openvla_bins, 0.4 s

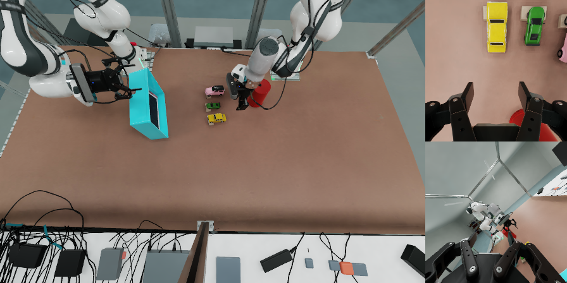R -284 -243 620, 99 -13 5, 9 89 45, 81. L 131 -204 885, -19 35 92, -19 -93 32, 65. Camera 931, 1 -32 -95

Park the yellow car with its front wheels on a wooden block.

128 128 128 128 128 128 231 128 128 128 128 128 128 186
